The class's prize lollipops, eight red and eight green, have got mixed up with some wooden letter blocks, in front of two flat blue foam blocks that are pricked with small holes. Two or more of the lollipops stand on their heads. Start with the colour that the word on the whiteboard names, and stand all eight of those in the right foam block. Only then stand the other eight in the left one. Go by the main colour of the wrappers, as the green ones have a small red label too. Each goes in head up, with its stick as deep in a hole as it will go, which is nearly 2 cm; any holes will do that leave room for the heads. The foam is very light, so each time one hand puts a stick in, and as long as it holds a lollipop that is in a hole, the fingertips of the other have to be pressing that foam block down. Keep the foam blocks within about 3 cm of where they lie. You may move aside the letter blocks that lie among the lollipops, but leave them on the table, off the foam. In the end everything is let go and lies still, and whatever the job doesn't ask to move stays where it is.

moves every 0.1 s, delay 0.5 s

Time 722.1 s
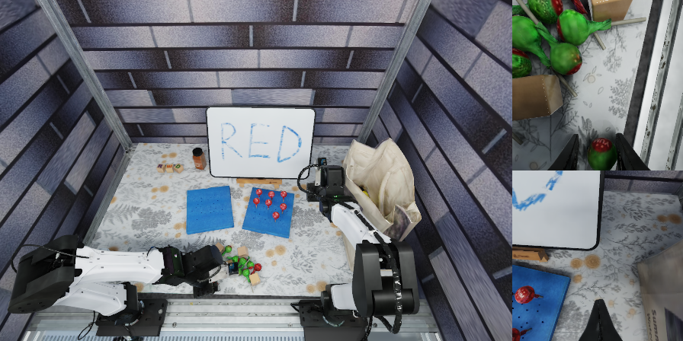C550 R554688382498565576600499503000 L466720303535593506517500401036

hold
R501503499
R501504498
R501504498
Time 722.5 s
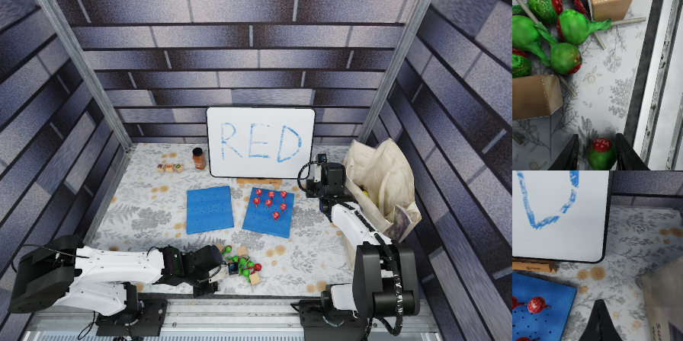C550 R552684384495559581600501505000 L466720303535593506517499401036

R501504498
R501503498
R501503498
R501503498
R501503498
R501503498 L498494500
R501503498 L497489500
R501503498 L499477500500499501500
R501503499 L502467502501498502500
R501503499 L511466505501495506500
R501502499 L517472507501492512500
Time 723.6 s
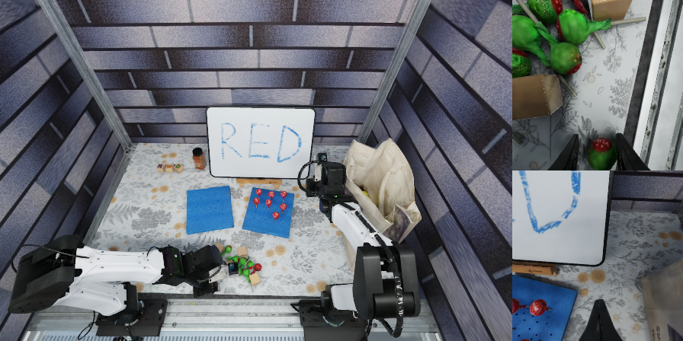C550 R552683384495558582600501506000 L466720303535593505517499401036

R501502499 L522484508500489518500
L524494510500487522500
L511500507500489518500
L511502508501488518500
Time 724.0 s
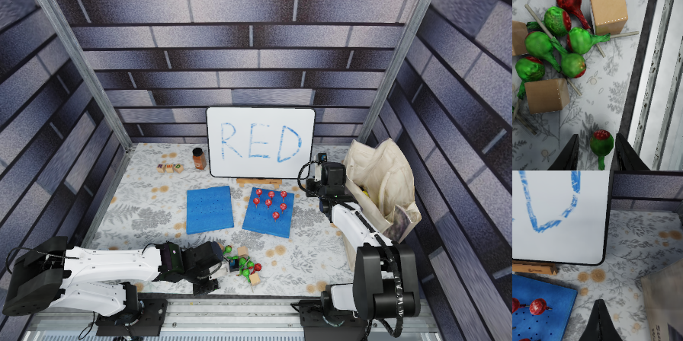C550 R552683384495558581600501506000 L468713304535594506518500402036

L513501508501487520500
L513501507501490516500
L513504507501490517500
L506504506501490518500
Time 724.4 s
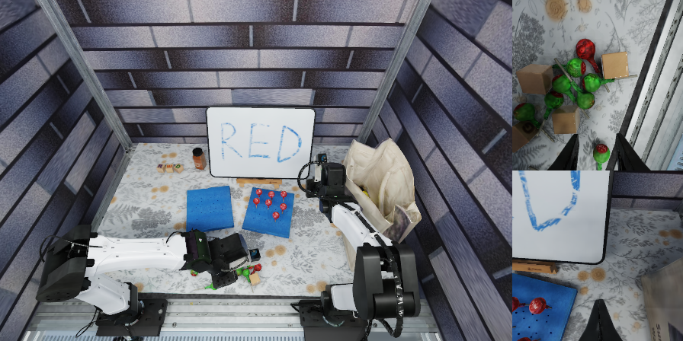C550 R552684384495559581600501506000 L481706308522597509526503404036

L510504507501490518500
L508506505501491516500
L500506502501493516500
L497504501501494515500
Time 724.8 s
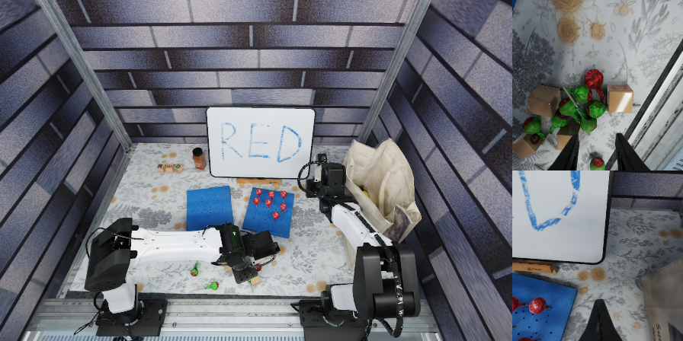C550 R552684384495559581600501506000 L490706311508599511536508407036

L496504501501495513500
L494504500501496512500
L492504500500497511500
L493504499500497510500
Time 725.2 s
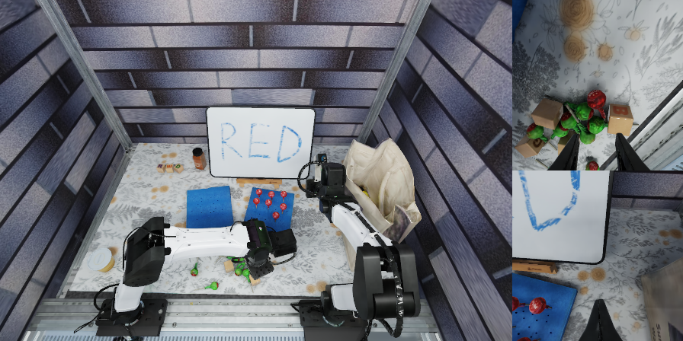C550 R552684384495559581600501506000 L498707314496599512543513411036

L494505499500498510500
L496505500501498510500
L495505500501498509500
L491505498500499508500
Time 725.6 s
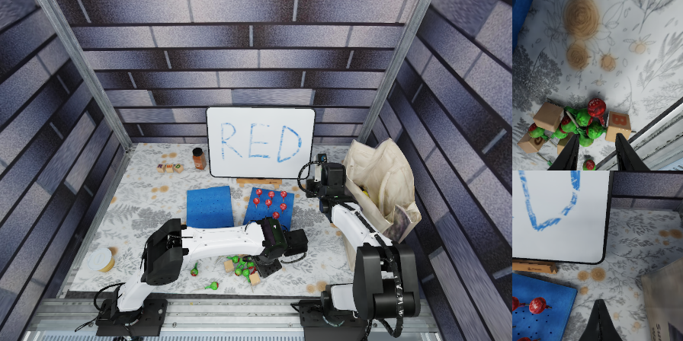C550 R552684384495559581600501506000 L502707315488599512547516413036

L488503497500500508500
L489503497500500507500
L491503498500500506500
L491504498500500506500
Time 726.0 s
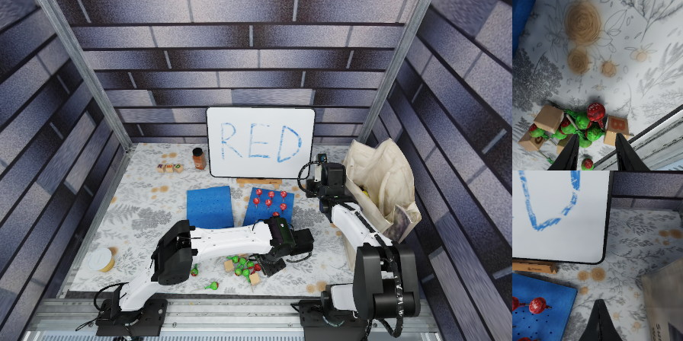C550 R552684384495559581600501506000 L504708316484598512549518415036

L492504498500501505500
L495502498501501503500
L498500499
hold
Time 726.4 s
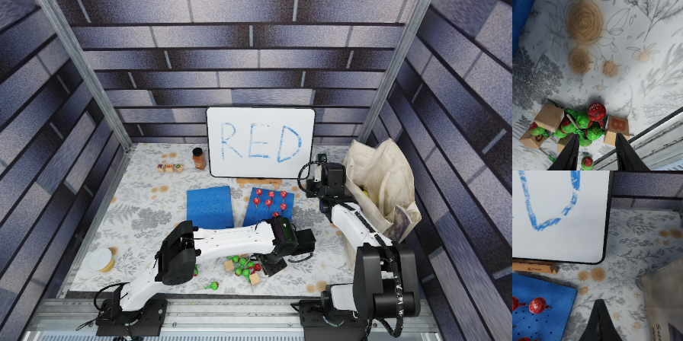C550 R552684384495559581600501506000 L504708316482598512549519415036

hold
hold
hold
L498496502494500497500
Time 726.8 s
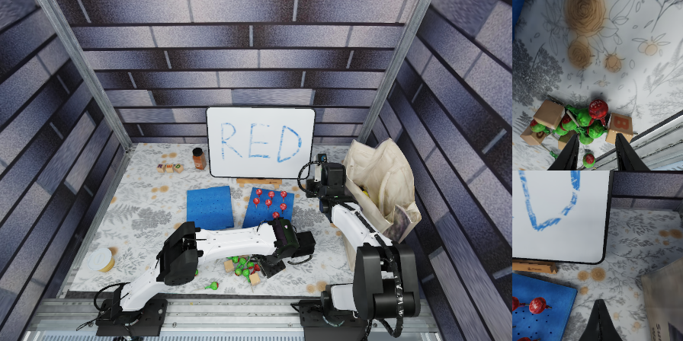C550 R552684384495559581600501506000 L502709316478597512548522415036

L498491503489500494500
L498489503483500490500
L498485506479500486500
L501486505477501482500
L505489503476502479500
L508501499479503480500
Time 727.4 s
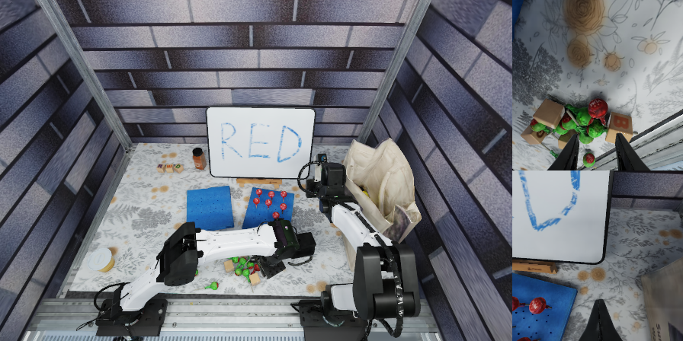C550 R552684384495559581600501506000 L501709315477597511548521415036

L510510496482503482500
L512508495488503485500
L515505496493503486500
L515504498497503488500
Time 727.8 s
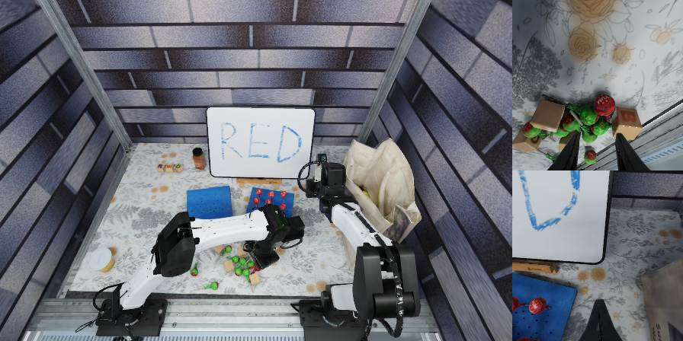C550 R552684384495559581600501506000 L498709318483598492551502414036

L512505499498502490500
L511504499498501491500
L510503499499501492500
L510502499499501493500
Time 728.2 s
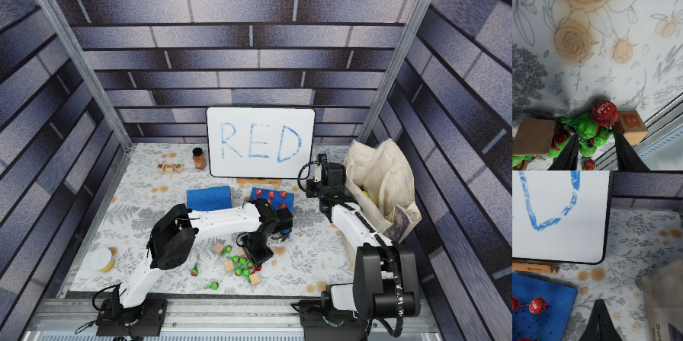C550 R552684384495559581600501506000 L496715318490597476551484416036

L509500499499501493500
L508500500499501494500
L507503499498501494500
L507502499498501494500
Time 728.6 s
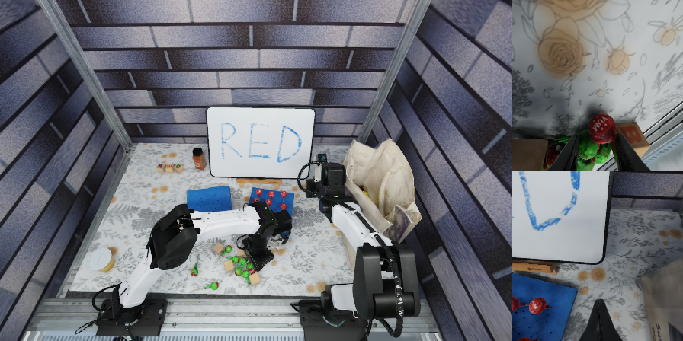C550 R552684384495559581600501506000 L497718317494597475550481415036

L507501499498501495500
L507499499498501495500
L507498499498501495500
L507498499498501495500
